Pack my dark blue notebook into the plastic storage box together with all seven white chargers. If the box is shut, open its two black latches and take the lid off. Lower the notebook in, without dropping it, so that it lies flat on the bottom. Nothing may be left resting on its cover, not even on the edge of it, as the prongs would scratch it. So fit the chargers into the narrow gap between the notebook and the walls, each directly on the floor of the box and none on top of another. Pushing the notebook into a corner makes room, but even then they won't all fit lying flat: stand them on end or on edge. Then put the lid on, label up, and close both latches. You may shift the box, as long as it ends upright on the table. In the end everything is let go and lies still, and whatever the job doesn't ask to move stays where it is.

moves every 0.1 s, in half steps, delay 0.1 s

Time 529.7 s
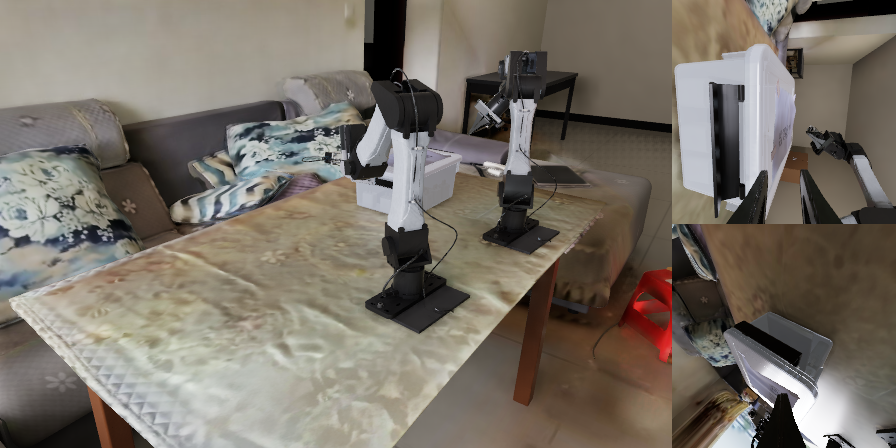C523 R609594651436576507564558450000 L529597588536519591510402516028

L496478507506500502500
L496478507506500502500
L496478507506500502500
L496478507506500502500
L498478506506500502500
L498482506
L499488504
L497490503
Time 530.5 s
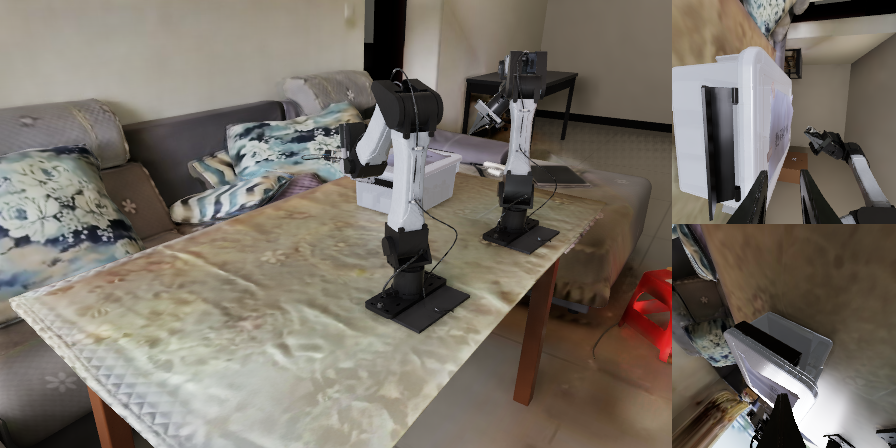C523 R609594651436576507564558450000 L529596588536518592510402515028

L497490503
L500490503
L500492503
L500490503
L500492503
L500492503
L500492503
L500492503
L500492503
L498502509
L497524521
L498540524
L499552517493498496500
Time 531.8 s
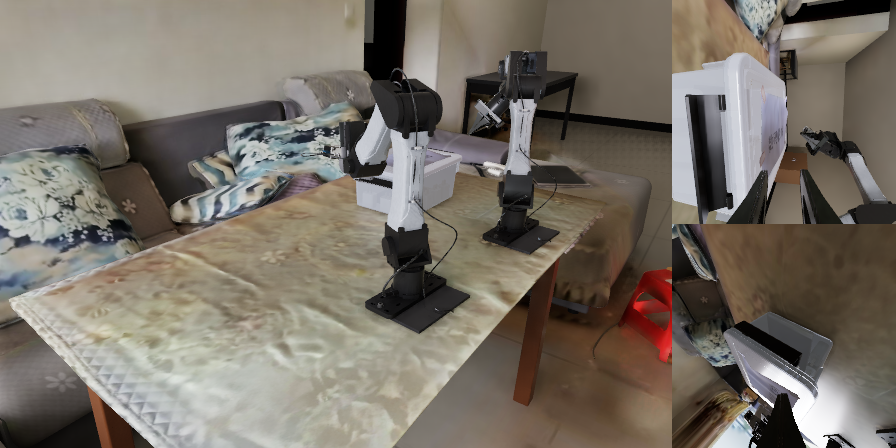C523 R609594651436576507564558450000 L528594591536514592512401510028

L499542507490498497500
L502528504494498498500
L502526504494498498500
L502526504494498498500
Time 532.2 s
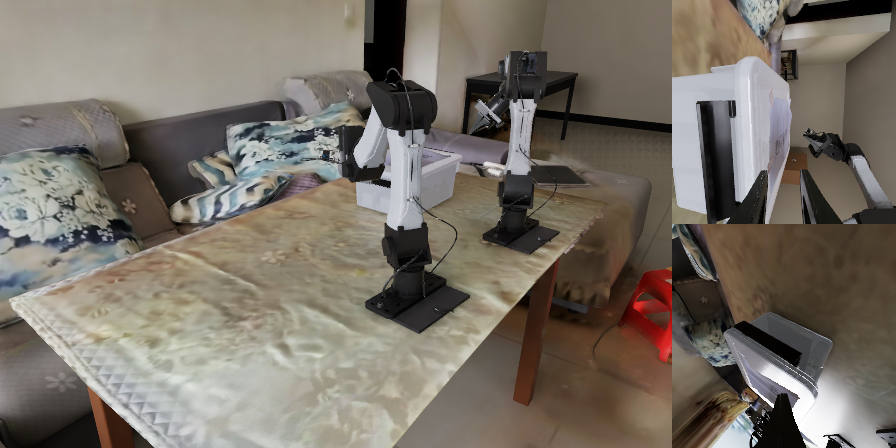C523 R609594651436576507564558450000 L527596591536514592512401510028

L503528503493500499500
L503528503493500499500
L503528503493500499500
L502528504493498499500
L502528504493498499500
L502528504493498499500
L503528503493500499500
L503528503493500499500
L503524503494500498500
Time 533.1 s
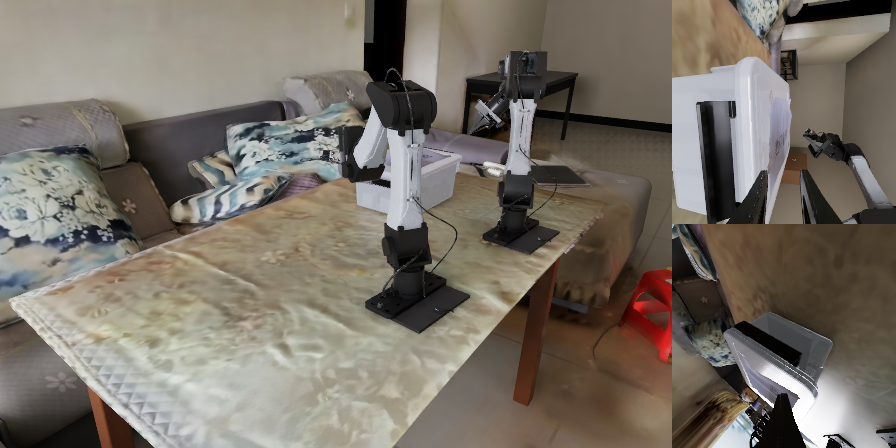C523 R609594651436576507564558450000 L527597591536515592511401511028

L503522503
L503522503
L503520503
L503520503
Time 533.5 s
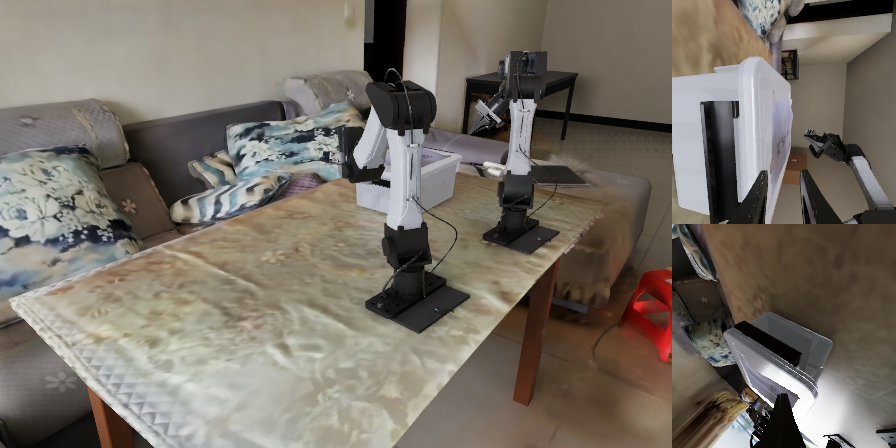C523 R609594651436576507564558450000 L527597591536515592511401512028

L503518503
L502514501
L503512500
L503510500
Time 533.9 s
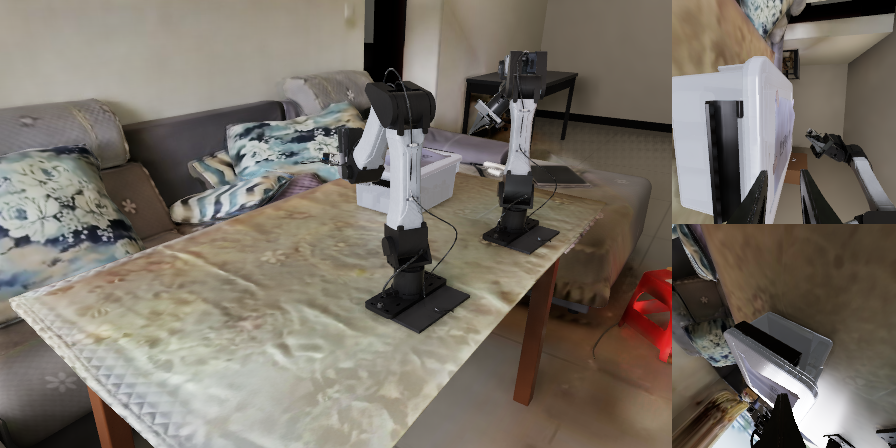C523 R609594651436576507564558450000 L528599591536516592511401513028

L503510500
L503510500
L503510500
L503510500
L503510500
L503510500
L500510500
L500508500
L500506500
L501504498
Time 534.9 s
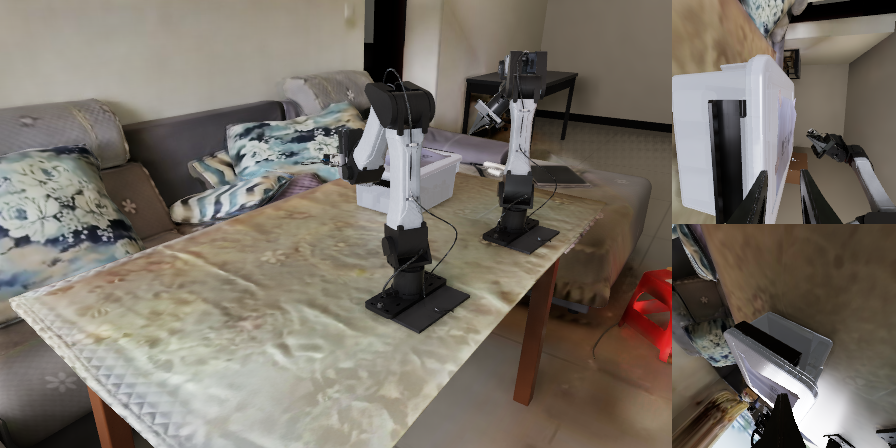C523 R609594651436576507564558450000 L528599592536516592511401513028

hold
L500504497
L500504497
L500504497
L500504497
L500504497
L500504497
L500504497
R498502509504496498500 L497500495
R493504518507490495500 L494496492
R484510528510478488500 L491470492502500501500
R476518535516466482500 L491444492
R466524534518456479500 L488418492505498504500
R466526534519452477500 L487394497512498508500
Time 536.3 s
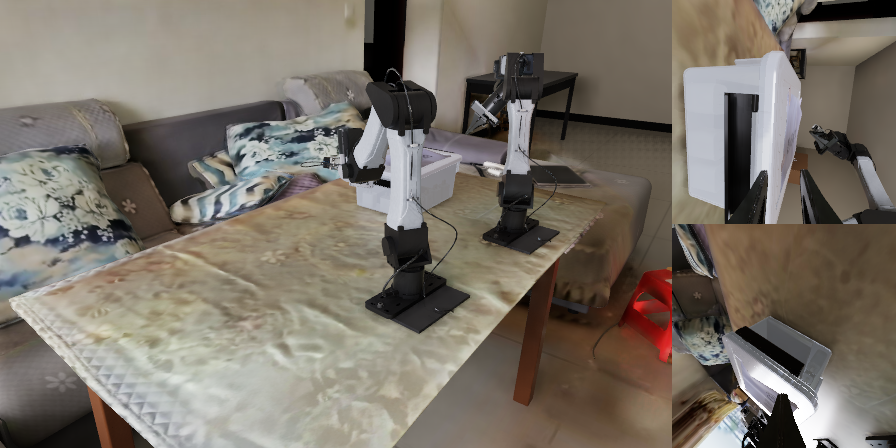C523 R606596657440580504573557462000 L528599590536521591508402520028

R467526532519452477500 L481436489506492508491
R470524529519454477500 L476486479498488506491
R477520520516464482500 L474510481493488505484
R477518517513466482500 L477526478492488503486
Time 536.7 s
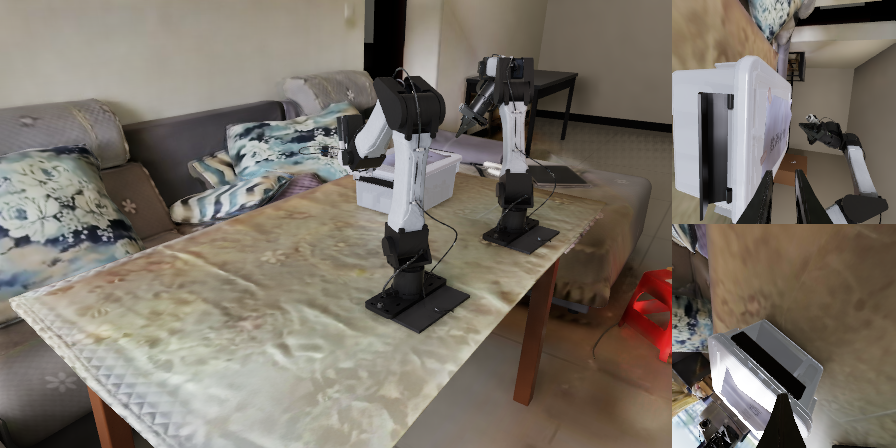C523 R600600661447585499584552484000 L526595589533523592508403521013

R479518519513466482500 L478526476492488503490
R476520519513466485500 L480524477493490505500
R477520515512470486500 L481514479495490506500
R481516513510474488500 L484508481495492506500
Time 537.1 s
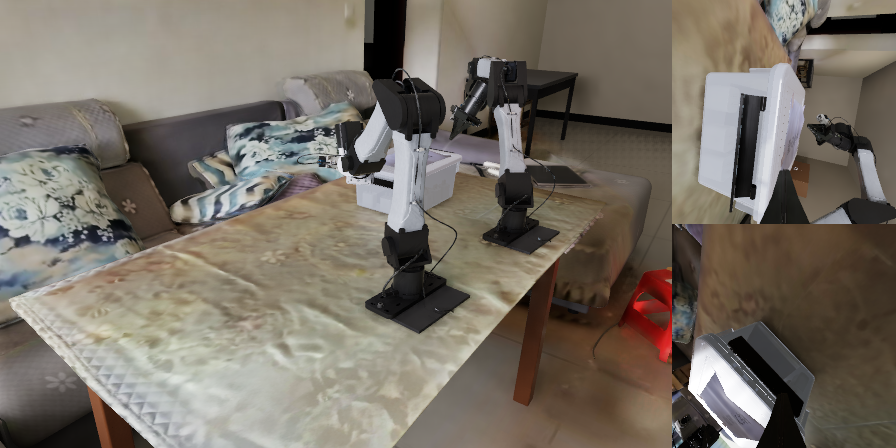C523 R596602664453588496588547499000 L524601586529528592506404527000

R482512511508478488500 L486506483498494506500
R484512510508478488500 L486502485500494506500
R487512510506482490500 L489502485499496504500
R489512507506484492500 L489496488500496506500
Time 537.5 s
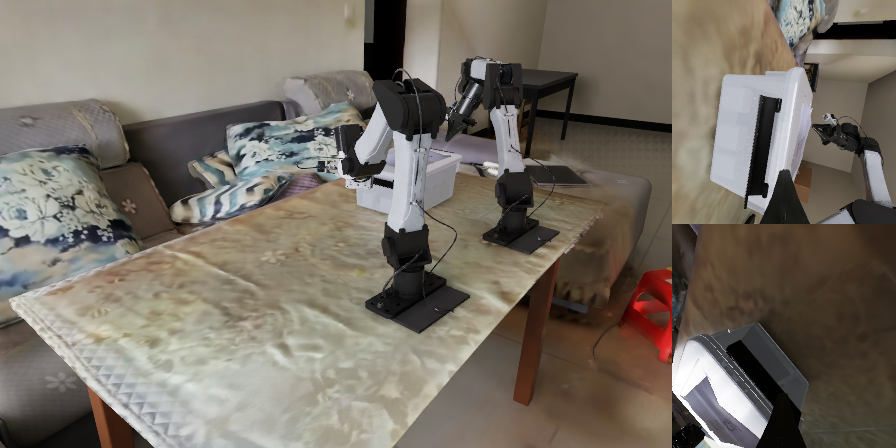C523 R594603666457590495590543509000 L523603585527531591506405531000

R490510505505486494500 L489494491500496506500
R492506501502490494500 L491494489500496506500
R493506496501492496500 L492492491
R494504498501494496500 L492490491
